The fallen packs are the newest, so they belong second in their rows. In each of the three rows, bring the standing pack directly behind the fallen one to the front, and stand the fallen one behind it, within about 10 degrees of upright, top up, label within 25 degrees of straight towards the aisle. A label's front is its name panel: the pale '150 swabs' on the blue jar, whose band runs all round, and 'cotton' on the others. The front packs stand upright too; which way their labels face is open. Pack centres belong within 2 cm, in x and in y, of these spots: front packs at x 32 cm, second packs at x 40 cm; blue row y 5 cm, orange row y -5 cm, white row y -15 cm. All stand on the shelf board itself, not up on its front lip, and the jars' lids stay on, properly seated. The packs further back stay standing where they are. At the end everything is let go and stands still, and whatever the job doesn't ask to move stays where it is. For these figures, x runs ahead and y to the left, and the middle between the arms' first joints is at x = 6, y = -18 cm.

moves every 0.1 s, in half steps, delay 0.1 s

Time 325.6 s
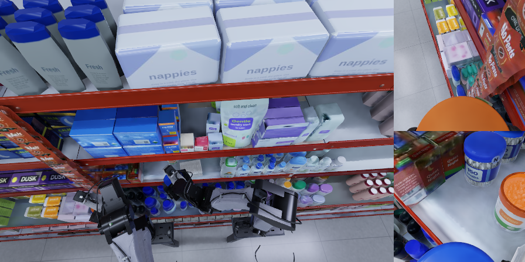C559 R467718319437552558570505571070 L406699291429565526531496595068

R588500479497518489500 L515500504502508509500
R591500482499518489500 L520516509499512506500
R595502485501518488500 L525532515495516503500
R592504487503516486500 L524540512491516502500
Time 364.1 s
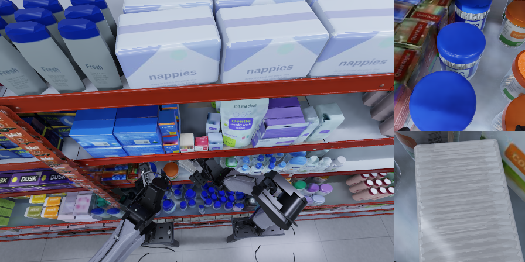C559 R494737336455578543566497575092 L447720325485553583597493522081

R497494503 L560506458481558503500
R495494503 L564498459484560500500
R495494503 L566488461488560497495
R495494503 L565484463493560496495
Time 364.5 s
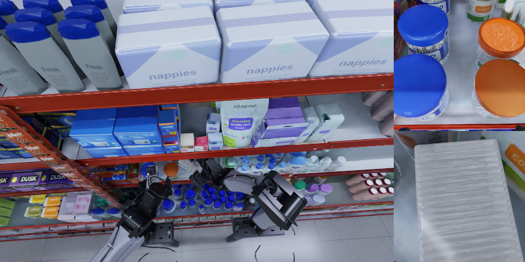C559 R494737336455578543567497575092 L455721320507559581600495495079

R495494503 L567478465497560495491
R497494503 L562474468501558494491
R497494503 L552474474503548495491
R495494503 L545472477505542495491
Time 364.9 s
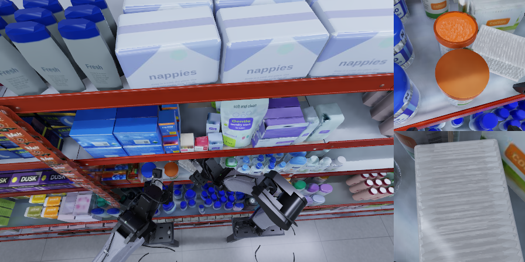C559 R494737336455578543567497575092 L462719316526558577596494472067

R495494503 L540472479507536496491
R497494503 L536470482507532496494
R497494503 L531470485510530494500
R497494503 L526472486508526494500
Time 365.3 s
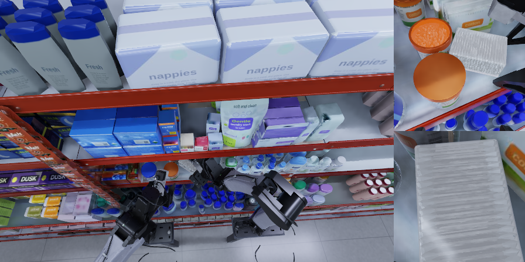C559 R494737336455578543567497575092 L466717314536556575591495460058

R497494503 L521468489512524495495
R497496503 L523466491514524495495
R497496503 L520466493516522496495
R497496503 L518470492512518495500
